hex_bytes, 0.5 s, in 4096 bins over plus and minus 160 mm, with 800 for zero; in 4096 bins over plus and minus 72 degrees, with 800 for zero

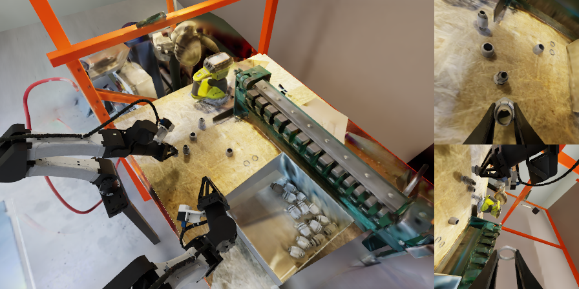R -23 671 316, -26 1 97, -37 -92 -9, 25. L -164 795 508, 60 71 37, 73 -30 -62, 26. Camera 875, 1 83 56, 100 -1 0

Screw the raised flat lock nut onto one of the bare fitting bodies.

800800800800800800FFF827A6D75F6E4750637FFF
